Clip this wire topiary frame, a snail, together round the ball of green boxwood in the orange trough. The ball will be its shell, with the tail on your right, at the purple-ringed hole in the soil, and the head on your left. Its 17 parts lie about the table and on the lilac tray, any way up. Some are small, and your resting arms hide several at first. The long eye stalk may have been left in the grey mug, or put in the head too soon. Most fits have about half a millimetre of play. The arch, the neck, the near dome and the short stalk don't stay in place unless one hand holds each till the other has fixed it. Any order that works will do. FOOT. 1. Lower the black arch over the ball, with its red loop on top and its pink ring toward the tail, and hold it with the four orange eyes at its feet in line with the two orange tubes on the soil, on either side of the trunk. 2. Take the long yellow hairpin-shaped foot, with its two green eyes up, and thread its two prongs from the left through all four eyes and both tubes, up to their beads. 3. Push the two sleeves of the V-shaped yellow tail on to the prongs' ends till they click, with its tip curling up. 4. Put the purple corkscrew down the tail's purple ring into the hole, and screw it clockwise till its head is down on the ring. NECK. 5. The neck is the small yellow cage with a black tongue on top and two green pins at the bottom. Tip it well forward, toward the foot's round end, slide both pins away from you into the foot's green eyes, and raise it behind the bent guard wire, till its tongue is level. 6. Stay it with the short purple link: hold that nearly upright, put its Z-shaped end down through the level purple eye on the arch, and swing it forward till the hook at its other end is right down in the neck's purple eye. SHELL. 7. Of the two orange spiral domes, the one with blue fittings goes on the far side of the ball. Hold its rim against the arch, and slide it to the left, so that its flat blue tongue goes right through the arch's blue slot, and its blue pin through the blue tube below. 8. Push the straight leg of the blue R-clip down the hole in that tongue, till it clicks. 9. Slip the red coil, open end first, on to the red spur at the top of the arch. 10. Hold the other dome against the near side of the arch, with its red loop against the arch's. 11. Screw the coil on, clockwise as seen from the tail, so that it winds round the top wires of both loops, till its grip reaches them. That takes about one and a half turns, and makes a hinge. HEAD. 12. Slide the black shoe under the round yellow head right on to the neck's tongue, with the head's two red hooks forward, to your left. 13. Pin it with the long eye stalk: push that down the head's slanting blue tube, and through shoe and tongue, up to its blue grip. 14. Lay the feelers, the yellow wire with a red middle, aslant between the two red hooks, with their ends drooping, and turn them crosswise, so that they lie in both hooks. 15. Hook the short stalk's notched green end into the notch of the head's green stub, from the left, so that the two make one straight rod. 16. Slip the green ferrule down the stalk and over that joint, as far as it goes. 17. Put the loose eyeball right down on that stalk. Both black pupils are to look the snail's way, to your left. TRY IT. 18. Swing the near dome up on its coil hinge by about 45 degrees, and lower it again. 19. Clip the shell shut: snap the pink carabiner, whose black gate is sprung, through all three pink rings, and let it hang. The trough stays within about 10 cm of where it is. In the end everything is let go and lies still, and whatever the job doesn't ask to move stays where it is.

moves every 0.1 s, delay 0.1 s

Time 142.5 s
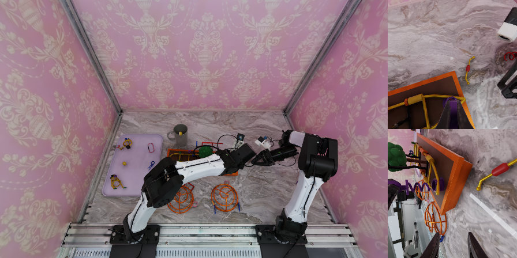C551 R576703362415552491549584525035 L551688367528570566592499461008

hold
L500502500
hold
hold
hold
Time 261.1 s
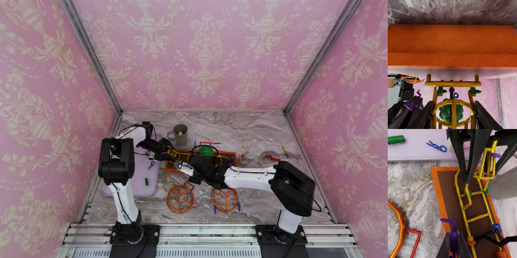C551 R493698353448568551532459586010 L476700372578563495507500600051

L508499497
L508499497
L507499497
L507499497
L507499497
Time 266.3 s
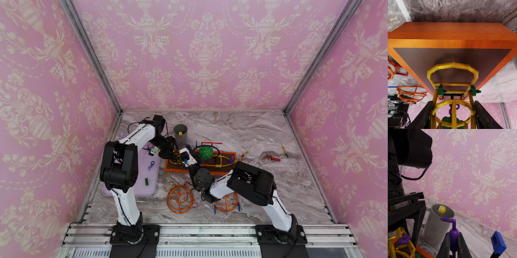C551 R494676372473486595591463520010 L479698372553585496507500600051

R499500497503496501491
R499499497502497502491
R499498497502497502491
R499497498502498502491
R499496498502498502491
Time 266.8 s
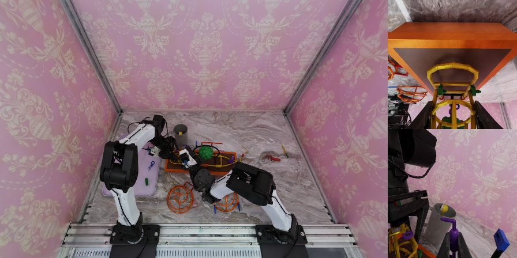C551 R493677371471486595590462522010 L479698372553585496507500600051

R499496498502498502491
R499496498502498502491
R499496499
R499498499
hold
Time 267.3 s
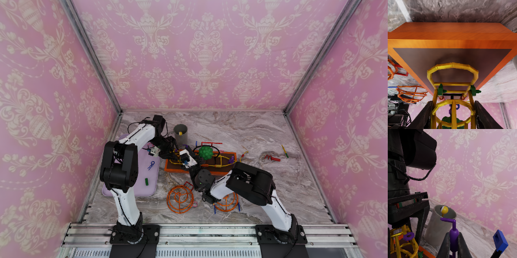C551 R493677371470484594590462522010 L479698372553585496507500600051

hold
hold
hold
R501500501
R502500502498501500491
R502500502
R501500501
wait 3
R502500502499502500491
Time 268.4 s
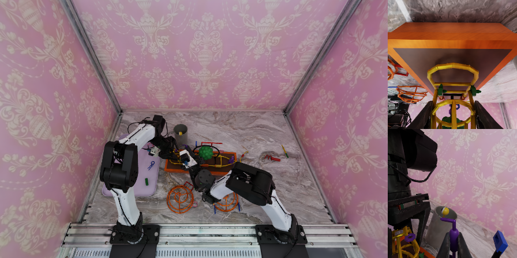C551 R493676370469483594590463523010 L479698372553585496507500600051

R502499502
R501499501
R500497501
R500495500
R500494500
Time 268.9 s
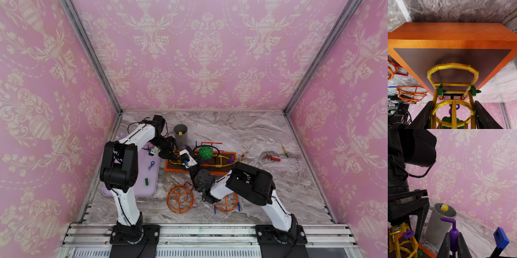C551 R493678371471486595590462522010 L479698372553585496507500600051

R500494500
R499494500
R499494500
R499494500
R499494500
R499495500
R499495500
R500496500
R500496500
R500496500
R500497500
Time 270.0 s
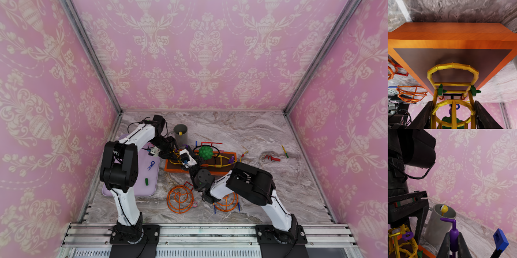C551 R493677371471485595590463522010 L479698372553585496507500600051

hold
hold
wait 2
R500499500500499499491
R499496499501498500491
R500498499
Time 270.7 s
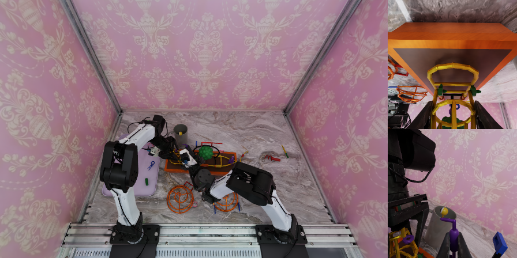C551 R493676371470484594590464522010 L479698372553585496507500600051

R502502500
R502505500
R502506500
R502507500
R502507500
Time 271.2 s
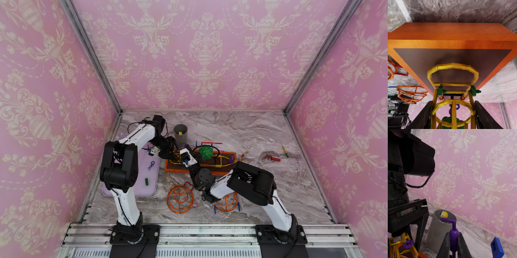C551 R493674371469482593591465523010 L479698372553585496507500600051

R502507500
R502507500
R502506500
R501505500
R500504500
R500503500
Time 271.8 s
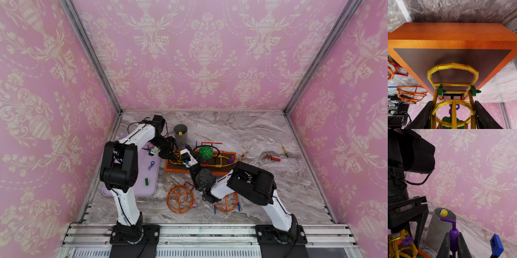C551 R493675371469483594590464523010 L479698372553585496507500600051

R500503500
R500503500
R500502500
R499502500
R499502500
hold
R499502500
R500502500
R500502500
R498503499
R497503498498499500491
R499505499
R501506501
R501507501
R501508501
R502509501
R503511500
R502510500
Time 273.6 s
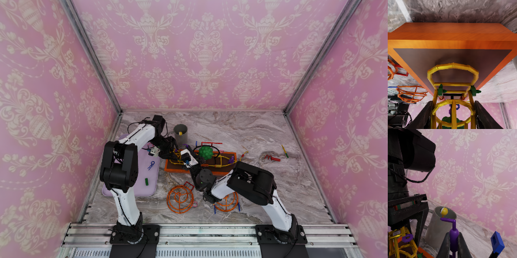C551 R494676371469484594590463524010 L479698372553585496507500600051

R501507500
R501504500
R501503500
R501503500
R500503500
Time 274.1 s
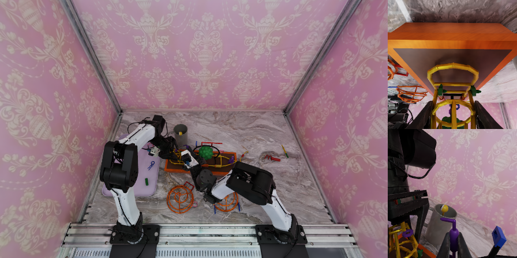C551 R494678371468484594590463524010 L479698372553585496507500600051

R500503500
hold
hold
hold
hold
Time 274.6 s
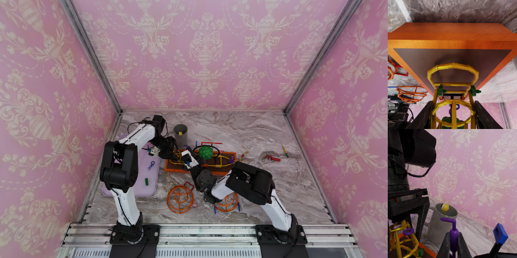C551 R494679371468484594590464525010 L479698372553585496507500600051

R498502500500501491491 L501499500501500508490
R497503500499501483491 L502498499502500516490
R494505499498500475491 L503497500502499522490
R492503497498499470491 L503497500502499526490
R491505497497499467491 L501498500502499519490
R491506498497499465491 L500499500501499512490
R492507499497500464491 L499499500500499505490
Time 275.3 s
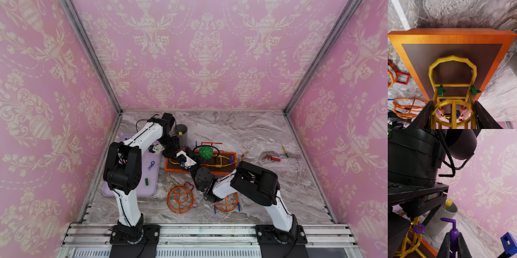C551 R493680371465494594578443525010 L480698372533594498507499600051

R493507499497501464491 L499499500500499503490
R493508499497501464491
R495507499498501465491
R498502499499501475491
R499501499499501483491
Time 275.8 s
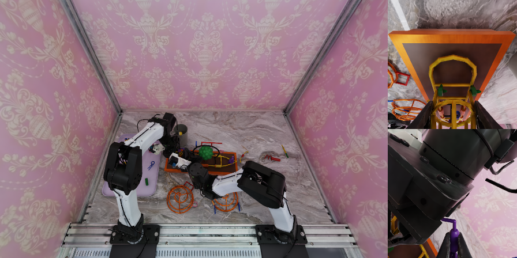C551 R490683371466510593552419528010 L480698372531595499507499600051

R500500498499500489491
R500499498499500492491
R500499498499500493491
R500499498499500494491
R500499499499500495491 L500500502
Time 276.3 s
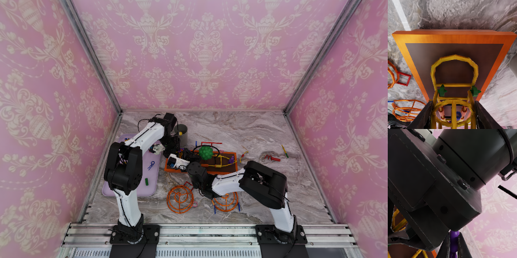C551 R490683371467513593545415528010 L480698371530595498506500600051

R500499499499500497491 L500500502
R500498499 L500500502
R500498499 L500500502
L500500502
hold
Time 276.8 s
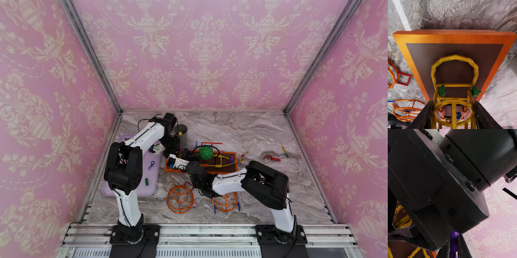C551 R490684371467516593541414529010 L480698371530595498506500600051

hold
R500500500500501496491
R499501500500501491491
R498502500499500487491
R498503500499500485491
R499503499499500484491
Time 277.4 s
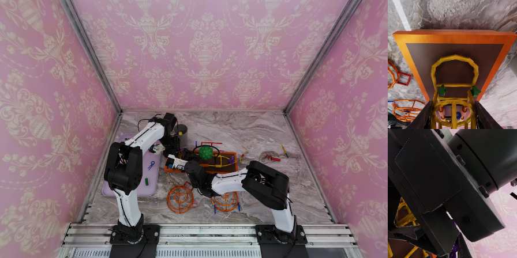C551 R489684371469519593534411529010 L480698371530595498506500600051

R498504499499500483491
R499504500499499483491
R499505500499499483491
R499505500499499483491
R499505500499500482491
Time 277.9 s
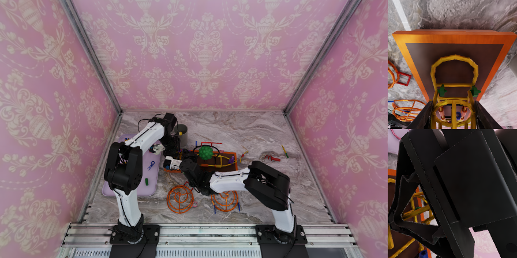C551 R489685371473526593516406531010 L480698371530595498506500600051

R500506500498500482491
R500506500499500482491
R500505501499500487491
R500505501500501492491
R500505501500501495491
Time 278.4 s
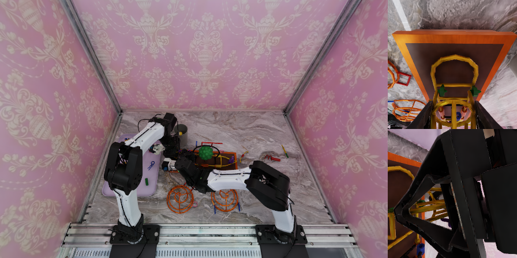C551 R489685371478532592498406533010 L480698371530595498506500600051

R500505501500501496491
R500505501501501496491
R501505501501501497491
R501505501501501497491
R501505501501501497491
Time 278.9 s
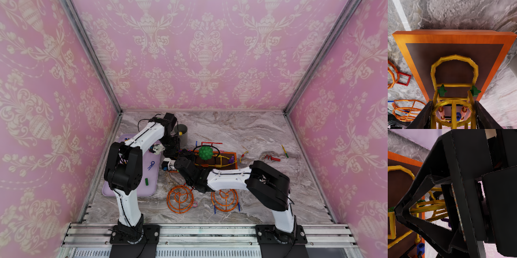C551 R489685371478533592497406533010 L480698371530595498506500600051

R501505501501500497491
R501505501
R500505500
R500505500
R500505500
